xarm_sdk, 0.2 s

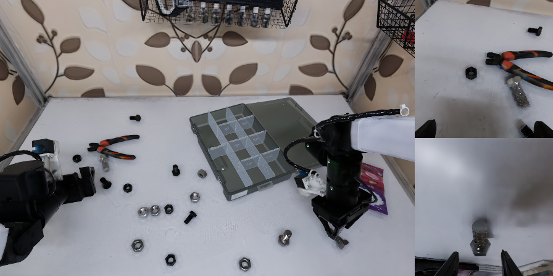R 219 -310 43, -34 -19 -92, 46 -89 1, 42. L 363 313 62, 85 11 -52, 15 -99 5, 94. Camera 10 -13 571, 68 -2 -74, -3 -100 0
right.set_servo_cartesian([219.4, -310.5, 42.9, 179.5, 22.7, 27.4])
right.set_gripper_position(379)
left.set_servo_cartesian([362.8, 313.3, 61.7, 174.9, -58.8, 13.2])
left.set_gripper_position(850)

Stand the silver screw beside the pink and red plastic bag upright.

right.set_servo_cartesian([219.7, -309.1, 28.8, 179.9, 22.4, 27.8])
right.set_gripper_position(372)
left.set_servo_cartesian([362.9, 313.5, 62.0, 174.9, -58.8, 13.2])
